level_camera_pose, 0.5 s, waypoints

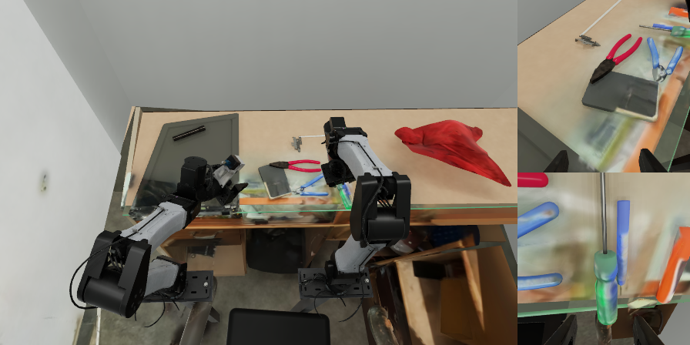R 276 858 453, 28 96 2, 94 -28 17, 44. L -44 825 444, 68 48 55, 59 7 -80, 53. Camera 937, 2 87 49, 100 -2 0
R569714363528596502594472517044 L489706361568548555559507420053

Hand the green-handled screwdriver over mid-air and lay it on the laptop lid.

R574727363528594483595475518045 L489706361569548554559507420054
